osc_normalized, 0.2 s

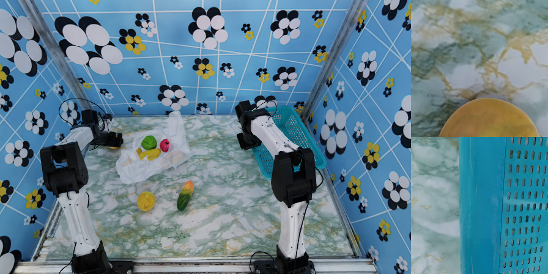R 453 -240 125, 27 -23 -94, 18 -94 28, 13. L 547 413 42, 50 -4 -86, -9 -100 -1, 94. Camera -117 -46 879, 63 1 -77, 0 -100 -1

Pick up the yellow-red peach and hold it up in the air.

[0.066, -0.084, -0.118, -0.001, 0.010, -0.006, 1.00, -0.003, 0.001, -0.001, -0.001, -0.002, 0.008, -0.15]
